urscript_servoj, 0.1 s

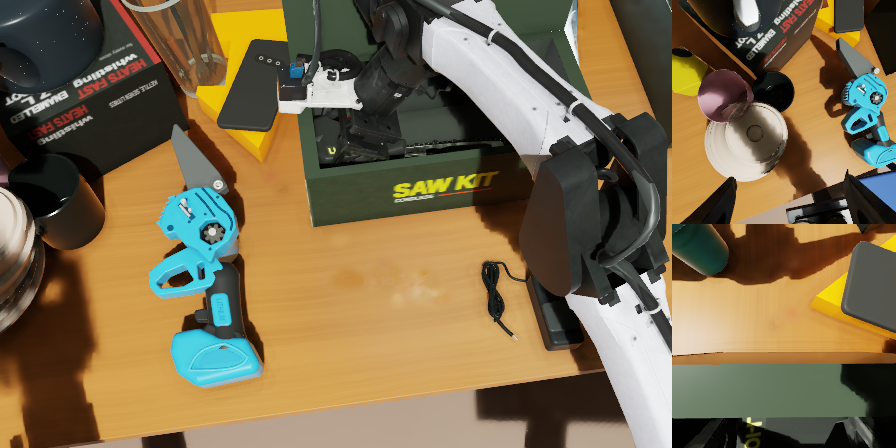R joints 29 150 143 -70 -29 -67, 439 36 77, -7 53 -84, 99 16 2, 75. L joints 26 76 94 -86 17 35, 253 373 295, 45 -10 -89, -21 -98 1, 74. Camera -1 -1 711, 45 4 -89, 3 -100 -4
servoj([0.5063, 2.6102, 2.4895, -1.2303, -0.5137, -1.1666]) # right
rq_move(47) # right
servoj([0.4591, 1.3272, 1.6327, -1.5043, 0.3009, 0.6163]) # left
rq_move(48) # left

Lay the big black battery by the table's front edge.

servoj([0.5041, 2.6086, 2.4856, -1.2310, -0.5097, -1.1671]) # right
rq_move(50) # left
